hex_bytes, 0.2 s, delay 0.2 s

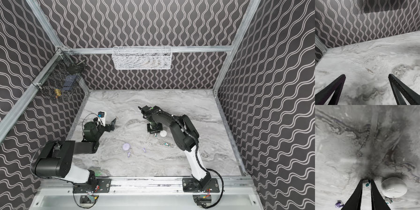R -27 862 423, 3 100 -2, 99 -2 12, 16. L -345 770 491, 19 28 94, 97 8 -22, 90. Camera 875, -1 79 62, 100 1 0

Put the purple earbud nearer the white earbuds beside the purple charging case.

7F9802785800800800B69800800800800800800000
